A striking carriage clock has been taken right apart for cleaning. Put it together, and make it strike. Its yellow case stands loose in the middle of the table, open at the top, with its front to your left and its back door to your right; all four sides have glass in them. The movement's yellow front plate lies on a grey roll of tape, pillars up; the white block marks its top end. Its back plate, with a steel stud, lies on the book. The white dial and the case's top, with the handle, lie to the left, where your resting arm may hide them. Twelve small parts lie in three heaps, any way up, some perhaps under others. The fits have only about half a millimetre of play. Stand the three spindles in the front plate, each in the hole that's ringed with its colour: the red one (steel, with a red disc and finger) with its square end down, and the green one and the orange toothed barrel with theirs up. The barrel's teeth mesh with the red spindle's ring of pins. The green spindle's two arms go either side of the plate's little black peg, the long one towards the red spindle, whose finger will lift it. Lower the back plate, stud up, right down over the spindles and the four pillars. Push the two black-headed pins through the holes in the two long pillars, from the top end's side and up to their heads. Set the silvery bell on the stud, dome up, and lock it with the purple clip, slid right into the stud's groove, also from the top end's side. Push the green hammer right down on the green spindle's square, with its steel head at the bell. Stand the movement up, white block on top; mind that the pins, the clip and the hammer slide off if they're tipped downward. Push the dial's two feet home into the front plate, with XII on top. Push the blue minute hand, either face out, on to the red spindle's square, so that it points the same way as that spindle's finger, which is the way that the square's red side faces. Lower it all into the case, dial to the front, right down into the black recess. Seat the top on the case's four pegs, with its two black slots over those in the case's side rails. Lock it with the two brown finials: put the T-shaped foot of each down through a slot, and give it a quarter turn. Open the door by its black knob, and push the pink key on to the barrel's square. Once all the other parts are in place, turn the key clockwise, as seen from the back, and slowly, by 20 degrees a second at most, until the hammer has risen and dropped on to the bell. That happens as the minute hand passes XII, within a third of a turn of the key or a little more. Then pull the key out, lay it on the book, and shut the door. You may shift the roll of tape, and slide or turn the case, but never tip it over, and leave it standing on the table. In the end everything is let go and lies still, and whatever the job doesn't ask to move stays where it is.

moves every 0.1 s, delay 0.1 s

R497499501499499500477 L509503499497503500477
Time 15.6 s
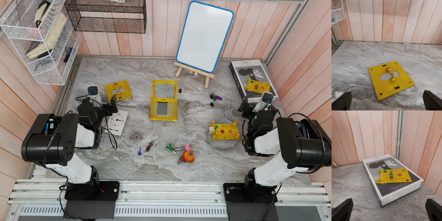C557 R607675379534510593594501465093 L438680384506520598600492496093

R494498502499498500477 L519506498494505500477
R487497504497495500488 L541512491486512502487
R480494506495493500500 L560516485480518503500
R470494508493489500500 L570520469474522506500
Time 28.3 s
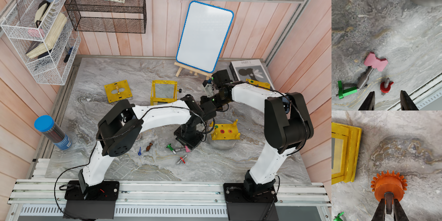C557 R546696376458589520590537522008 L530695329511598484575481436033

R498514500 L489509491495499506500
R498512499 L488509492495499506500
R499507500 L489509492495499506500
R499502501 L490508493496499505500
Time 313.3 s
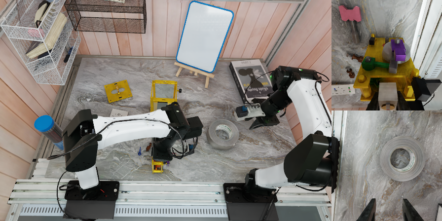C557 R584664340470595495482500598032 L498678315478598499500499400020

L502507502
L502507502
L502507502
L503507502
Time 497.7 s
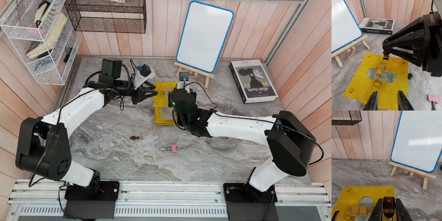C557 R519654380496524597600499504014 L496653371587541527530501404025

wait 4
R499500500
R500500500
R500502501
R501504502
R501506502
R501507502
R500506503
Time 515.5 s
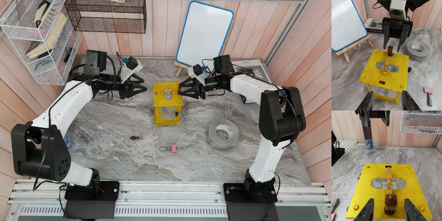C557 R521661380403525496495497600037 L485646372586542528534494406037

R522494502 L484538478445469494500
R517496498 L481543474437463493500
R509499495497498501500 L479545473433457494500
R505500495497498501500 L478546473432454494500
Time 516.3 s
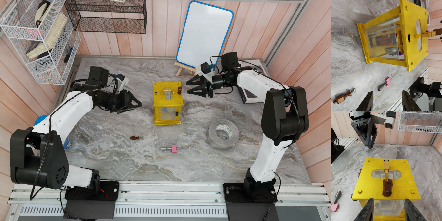C557 R527659381404527497496495600037 L477668361570567525569428498037

L477548467438441502500
L476548466440440504500
L477549465442438506500
R500503501 L477552463442437508500
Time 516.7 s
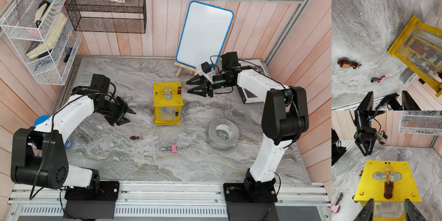C557 R527658380403525496495496600037 L470680355557580518550448569037

R500503501 L482550466451446508500
R500503501 L487545470460455508500
R501503501 L493533476474471507500
R501503501 L497523483484482505500
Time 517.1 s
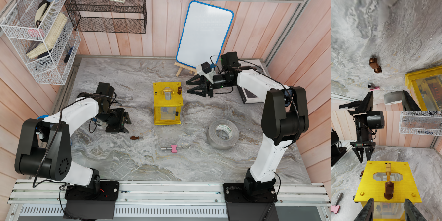C557 R527658380403525496495496600037 L466693349545589506510488599037

R500503501 L498514487491490503500
R500501500 L497511488493494503500
L497510486493497503500
L497509485493498503500
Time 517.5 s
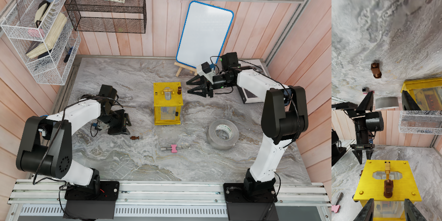C557 R527659380403525496495497600037 L466696349543590507500492600037

L497509484493499502500
L497509484493499502500
L497508486494499502500
L498505489495499502500
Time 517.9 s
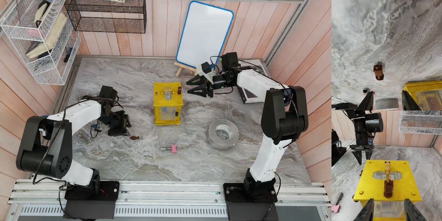C557 R527659380403525496495497600037 L466697348543590505499495600037

L498502493496500501500
L499501496
L499500498
hold
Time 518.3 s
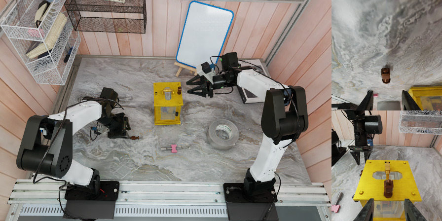C557 R527659380403525496495497600037 L466698345542591501498499600037

L500499502
L500498502
L500499503
L500499503
L500499502
L500499502
L500499502
L500499502
L502501502
L503503502
L507511502
L510517502
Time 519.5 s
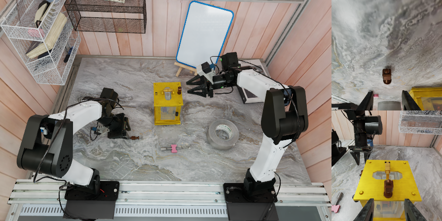C557 R527659380403525496495497600037 L466699345541591501499499600037

L512522501
L511523499
L509519501501497499500
L507515502502497499500
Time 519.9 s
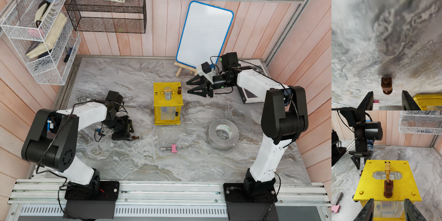C557 R527659380403525496495497600037 L469704345541591500501499600037

L505510502501497499500
L504508501
L503506499
L502505497
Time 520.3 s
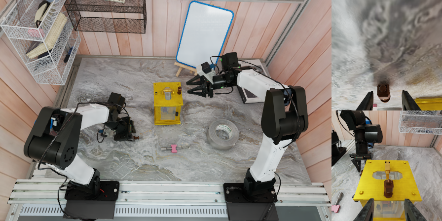C557 R527659380403525496495497600037 L471706346542591502500498600037

L501505496
L501505496
L501505495
L500505495
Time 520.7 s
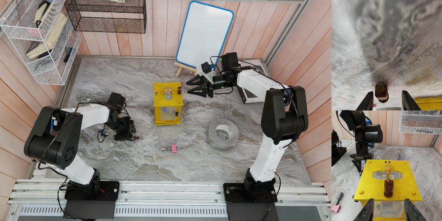C557 R527659380403525496495497600037 L471707347542591503499497600037

L500504495
L500502498
hold
hold
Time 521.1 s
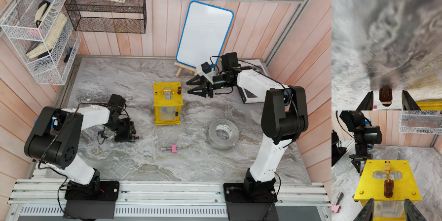C557 R527659380403525496495497600037 L471708346542591502498499600037

hold
hold
L500500499500500500478
L500500499500500500478
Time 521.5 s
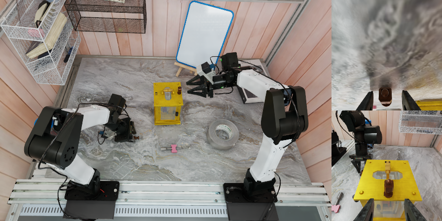C557 R527659380403525496495497600037 L471708346542591502498498600033

L500500499500500500487
hold
hold
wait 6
L500500500501500501483
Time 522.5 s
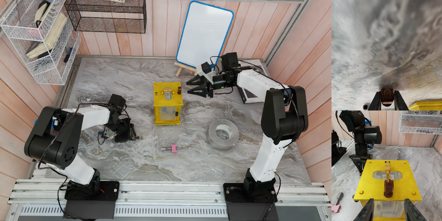C557 R527659380403525496495497600037 L471708345542591502498499600017

L500500500500500501484
L499500501500500501487
L499500501500500500487
L499500501500500500487
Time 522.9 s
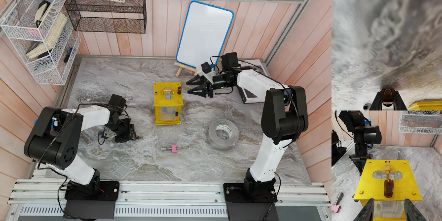C557 R527659380403525496495497600037 L471708345542591502498498600014

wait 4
L500497500
L500494500
L500484500
L500475500
L501463507507512497490
L502455514513523494490
L504452519522541489490
